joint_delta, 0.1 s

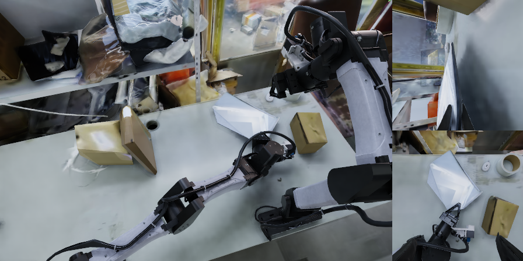R joints -13 78 99 -84 -7 -12, 280 -352 312, 46 3 -89, 2 -100 -2, 92. L joints -74 175 152 0 -39 62, 303 -354 37, 81 -51 -29, -36 -4 -93, 8. Camera -103 32 798, 54 -16 -83, -28 -96 0

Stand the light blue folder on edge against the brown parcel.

L496417403506498498492
